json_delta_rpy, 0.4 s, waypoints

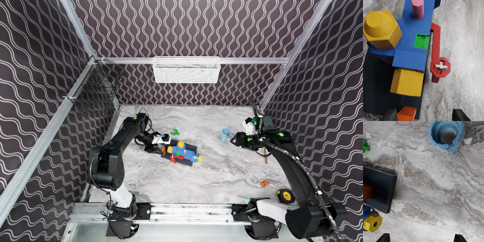R 284 -230 220, 42 32 -85, -6 -92 -38, 55. L 286 156 146, -9 -63 -77, -99 13 1, 51. Camera -104 45 890, 62 1 -79, 1 -100 0

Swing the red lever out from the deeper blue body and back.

{"right": {"position": {"x": 0.2, "y": -0.1, "z": 0.0}, "grip": 0.60}, "left": {"position": {"x": -28.0, "y": -6.6, "z": 2.0}, "rotation": {"roll": 3.1, "pitch": -0.1, "yaw": 31.8}}}
